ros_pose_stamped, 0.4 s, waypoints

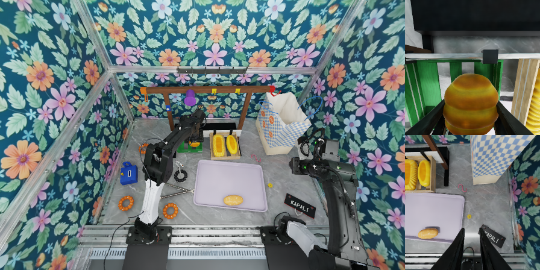R 232 -334 257, 56 1 -83, 0 -100 -1, 28. L 463 113 120, 32 -1 -95, 2 -100 2, 61. Camera -127 72 901, 63 -1 -78, 0 -100 1
right_pose: {position: {x: 0.2321, y: -0.3337, z: 0.2565}, orientation: {x: -0.956, y: 0.000, z: -0.294, w: 0.003}}
right_gripper: {position: 0.0276}
left_pose: {position: {x: 0.4630, y: 0.1132, z: 0.1202}, orientation: {x: 0.986, y: 0.013, z: 0.164, w: 0.007}}
left_gripper: {position: 0.0607}

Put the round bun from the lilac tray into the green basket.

right_pose: {position: {x: 0.2319, y: -0.3335, z: 0.2564}, orientation: {x: -0.956, y: 0.000, z: -0.294, w: 0.004}}
right_gripper: {position: 0.0277}
left_pose: {position: {x: 0.4630, y: 0.1178, z: 0.1142}, orientation: {x: 0.987, y: 0.019, z: 0.162, w: -0.001}}
left_gripper: {position: 0.0583}
